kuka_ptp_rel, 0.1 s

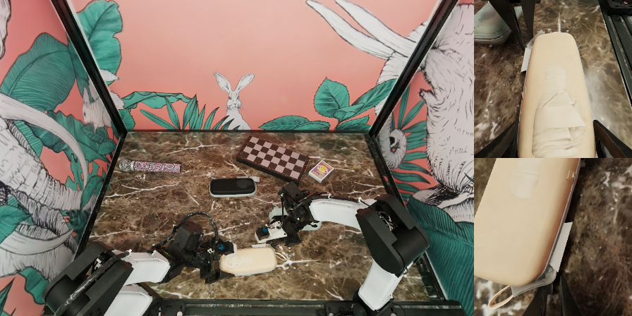R joints 33 101 53 -33 -31 -76, 212 -63 18, -18 49 -85, 93 35 1, 13. L joints -34 75 9 19 38 35, 144 78 27, 10 -82 -57, -99 -11 -1, 78. Camera -133 55 895, 63 0 -78, 1 -100 0

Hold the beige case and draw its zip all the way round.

R: PTP_REL {A1 -0.18, A2 -0.41, A3 0.12, A4 -0.68, A5 -0.01, A6 -0.14}
R: GRIP(12.7)
L: GRIP(64.6)
